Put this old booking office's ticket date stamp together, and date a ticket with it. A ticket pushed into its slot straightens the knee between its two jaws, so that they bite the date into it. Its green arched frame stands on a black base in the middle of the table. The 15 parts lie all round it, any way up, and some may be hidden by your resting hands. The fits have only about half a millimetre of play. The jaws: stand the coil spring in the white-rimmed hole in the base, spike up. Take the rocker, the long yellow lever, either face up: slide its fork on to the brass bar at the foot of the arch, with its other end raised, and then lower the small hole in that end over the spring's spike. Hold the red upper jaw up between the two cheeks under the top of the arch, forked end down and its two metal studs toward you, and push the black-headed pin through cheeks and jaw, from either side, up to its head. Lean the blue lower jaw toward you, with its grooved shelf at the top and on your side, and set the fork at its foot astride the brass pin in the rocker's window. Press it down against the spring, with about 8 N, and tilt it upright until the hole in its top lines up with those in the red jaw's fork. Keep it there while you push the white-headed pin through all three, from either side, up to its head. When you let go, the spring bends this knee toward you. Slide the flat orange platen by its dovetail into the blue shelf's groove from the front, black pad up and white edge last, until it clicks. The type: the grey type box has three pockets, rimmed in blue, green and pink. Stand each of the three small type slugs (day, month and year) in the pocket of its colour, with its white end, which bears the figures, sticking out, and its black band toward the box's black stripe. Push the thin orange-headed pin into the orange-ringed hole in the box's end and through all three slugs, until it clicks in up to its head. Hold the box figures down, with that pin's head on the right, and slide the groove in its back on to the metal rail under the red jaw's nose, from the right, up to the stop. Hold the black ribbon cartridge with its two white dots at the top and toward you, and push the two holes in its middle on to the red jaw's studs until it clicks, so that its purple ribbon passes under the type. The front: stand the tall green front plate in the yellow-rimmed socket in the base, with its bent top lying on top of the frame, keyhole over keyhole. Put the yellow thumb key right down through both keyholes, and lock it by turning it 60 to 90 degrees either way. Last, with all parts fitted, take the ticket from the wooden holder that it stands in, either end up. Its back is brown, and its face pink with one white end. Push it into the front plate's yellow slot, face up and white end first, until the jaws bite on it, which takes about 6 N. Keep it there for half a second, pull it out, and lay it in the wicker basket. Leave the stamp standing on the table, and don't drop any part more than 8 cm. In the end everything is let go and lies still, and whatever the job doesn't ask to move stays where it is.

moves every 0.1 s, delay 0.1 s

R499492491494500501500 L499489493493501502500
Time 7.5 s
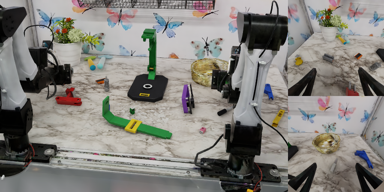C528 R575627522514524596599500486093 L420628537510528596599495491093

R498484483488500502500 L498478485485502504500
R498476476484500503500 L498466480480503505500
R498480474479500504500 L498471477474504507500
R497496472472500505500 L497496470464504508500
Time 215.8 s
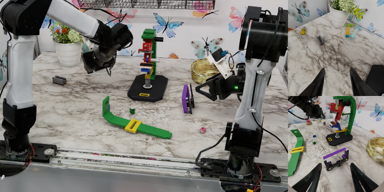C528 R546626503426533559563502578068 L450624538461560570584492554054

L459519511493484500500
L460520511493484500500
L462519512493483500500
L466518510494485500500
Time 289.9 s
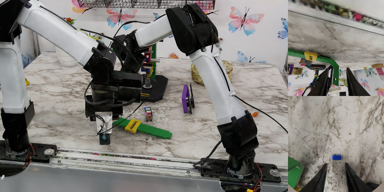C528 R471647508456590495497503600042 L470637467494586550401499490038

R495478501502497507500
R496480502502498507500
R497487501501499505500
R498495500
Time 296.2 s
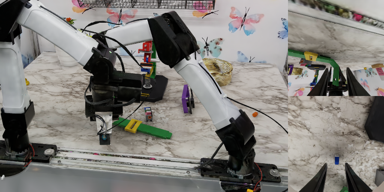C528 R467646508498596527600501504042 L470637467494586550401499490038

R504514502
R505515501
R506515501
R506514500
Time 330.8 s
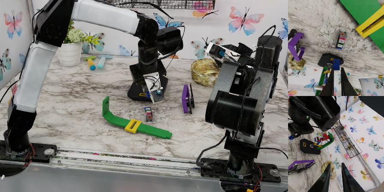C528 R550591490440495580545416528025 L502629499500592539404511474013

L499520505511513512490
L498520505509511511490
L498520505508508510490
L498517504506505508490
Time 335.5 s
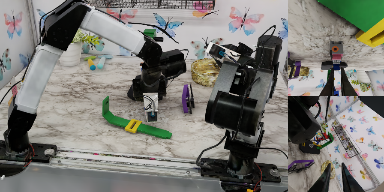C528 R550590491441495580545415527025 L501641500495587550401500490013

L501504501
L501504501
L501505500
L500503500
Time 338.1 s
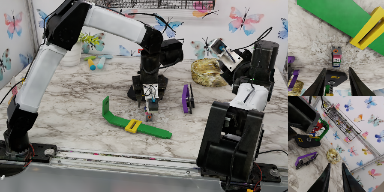C528 R558597490469505595570433526028 L502642497497599516401499487049

R523527502482522517500 L501500491485502498500
R523527502483522516500 L501497492489502498500
R524526501483522516500 L501496494492501498500
R525525501484522515505 L501495496494501498500
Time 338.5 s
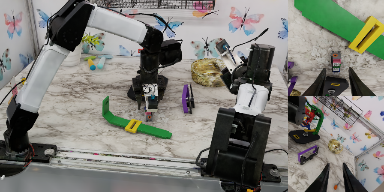C528 R563604491486518597583449522031 L502643495498600505401498489049

R525526502484523515505 L501495498495501498500
R524528502484522515505 L501495499496501498500
R524527502484522515500 L501496499497500499500
R525525502485523515500 L500497499
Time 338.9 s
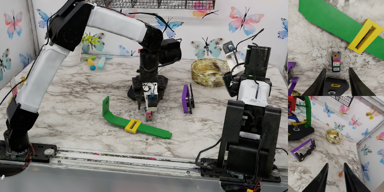C528 R570613491502534594592463511037 L502642495499600502401499489049

R523523502486522514500 L500499499
R522523502487522514504 L500500499
R521523502487522513505
R520522502488522513500
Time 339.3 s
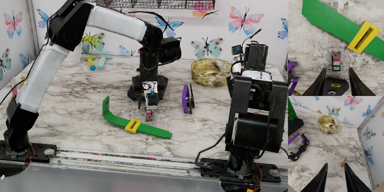C528 R576621492514550585597477497040 L502642494499600501401499489049

R519521502488522513500
R520520502488522513500
R520519502488522513500
R519519501488522513500
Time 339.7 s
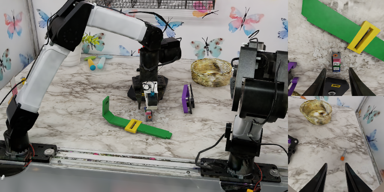C528 R581629493523565572597487481042 L502642494499600500401499489049

R517520500488522512500
R516520499488523512500
R515519498488522512500
R512513497491517509500
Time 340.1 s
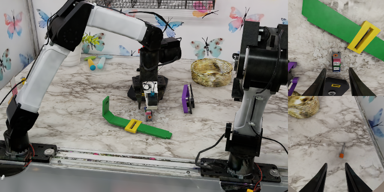C528 R586636494526578557593495464042 L502642494499600501401499489049

R510513496491516508500
R508512495491515508500
R508513496491515508500
R506511495493511506500
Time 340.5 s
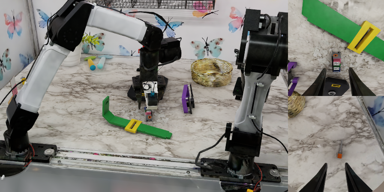C528 R588640495527585546587499451042 L502642494499600501401499489049

R505510494493510505500
R504510494492510506500
R505509495493510505500
R505510495494508504500
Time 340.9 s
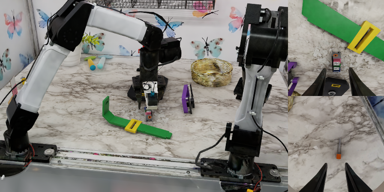C528 R589642495525588539583501444042 L502642494499600501401499489049

R504511493494507503500
R504509494495505502500
R503506495496504501500
R503504495497503501500
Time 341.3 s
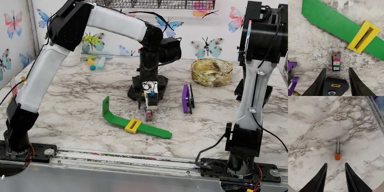C528 R590644495525590535580501440042 L502642494499600501401499489049

R502503496498503501500
R502503495498502500500
R502503496497502500500
R501503496497502500500
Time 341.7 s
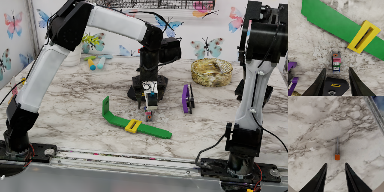C528 R590644495525591534580501439042 L502642494499600501401499489049

R501503497
R501501498
hold
hold
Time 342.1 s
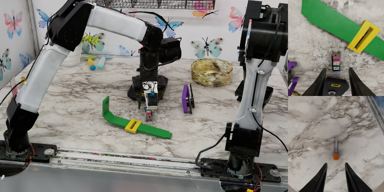C528 R591645494525591532579500438042 L502642494499600501401499489049

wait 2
R501503501 L500505500
R502506502 L500509500499501499500
R503510504 L500513500
R503511506 L498517499
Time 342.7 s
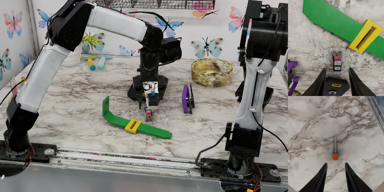C528 R591646493525592530578499438042 L503642495500600501401500489049

R503510507 L496519498
R503508507 L496518498
R502507505 L496514498
R501507504 L497512499
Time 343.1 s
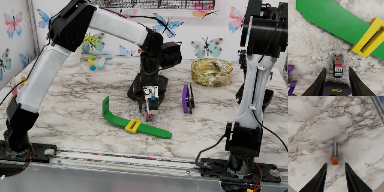C528 R592648495525592530578499437042 L503646495500600501401500489049

R500507503 L496513498
R500507501 L495512498
R499506500 L494513497
R499505499 L495512498
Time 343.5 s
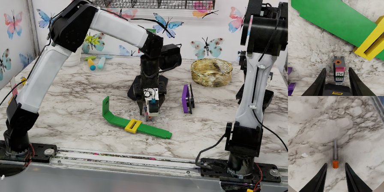C528 R593649496526591531577500437042 L503648495501600502401501489049

R498505498 L495510498
R498505498 L495508498
R497505498 L495507497
R497505498 L494506497
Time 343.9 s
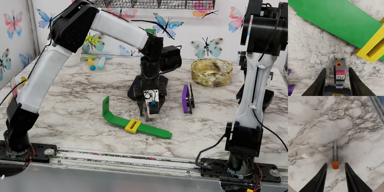C528 R593649496526591532577500437042 L503649495501600502401501489049

R498504498 L494506497
R498502499 L494506497
L495505497
L497503498
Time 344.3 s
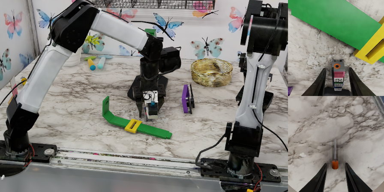C528 R593651496526591531578499438042 L502650495500600501401500489049

L499502499
hold
hold
hold
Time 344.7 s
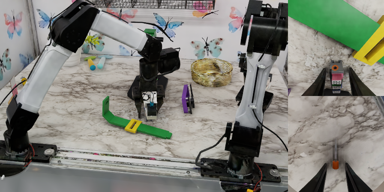C528 R593651496525591532578500438042 L502651495500600500401500490049

hold
R500500500500500501465 L500500499500500500462
R500500500500500501465 L500500500500500500462
R500500500500500500482 L500500500500500500480
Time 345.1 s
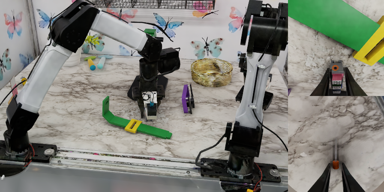C528 R592651496525591532578500438019 L502651495500600500401500490026

R501500500500500500495 L500500500500500500490
R501500500500500500495 L500500500500500500490
R500500500500500500495 L500500500500500500490
R500496500 L500496499
R500492500 L501493498
R500484500 L501484498
R500476500 L501476498
R500471502 L501471498
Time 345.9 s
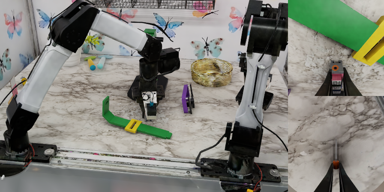C528 R592650495524592531579500438013 L502651494499600500401499490022

R500471504 L503469499
R500480502 L502474499
R500488500 L502478499
R500492501 L502481499
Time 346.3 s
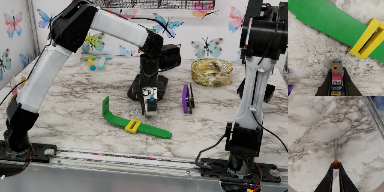C528 R592644495525592532579500438013 L501647494498600499401498490022

R500491503 L503481500502500498490
R501491504 L504481500502500497490
R502491504 L504481500502500497490
R501494503 L504483501502500497490
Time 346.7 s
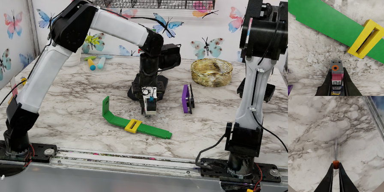C528 R592643495524592531579500438013 L501647494497600498401497490022

R501497502 L503486501502500497490
L502491501
L501497501
hold
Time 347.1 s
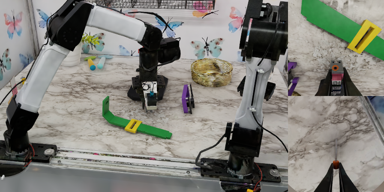C528 R592642496525592532579500438013 L502642495500600500401500490022

L500502500
L500502500
L500502500
L500502500
L500502500
L500502500
L500502500
L500502500
R492495499501496503490 L498498502501498497490
R485490498501493506490 L495493504502496494490
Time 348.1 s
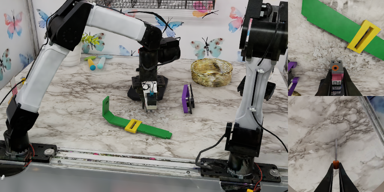C528 R593642496525592532578500438013 L502642495500600500401500490022

R472484494502489510490 L491486506503494489490
R461479492503485514490 L490478509504493484490
R460483491502485514490 L493478511504493483490
R456486489501484514490 L494480512504493483490
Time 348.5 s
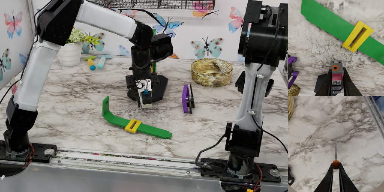C528 R587637495516592537582508443013 L498639495507600503401508486022

R452489487500484515490 L495484511503494483490
R451490485501484515490 L494486509502494483490
R449489484501485515490 L494484510503494483490
R448491483501485515490 L495482510503494482490
